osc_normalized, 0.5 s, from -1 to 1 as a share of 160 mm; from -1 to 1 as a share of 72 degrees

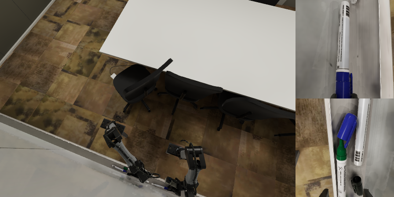R 257 29 64, 30 2 -95, 95 -1 30, 38. L 279 291 51, 49 -59 -65, -82 -6 -57, 17. Camera 92 55 1305, -33 -12 -94, -34 94 0

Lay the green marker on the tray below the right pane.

[0.000, 0.002, 0.000, 0.002, -0.001, 0.000, 0.18, 0.001, -0.001, 0.005, -0.004, -0.004, -0.001, 1.00]
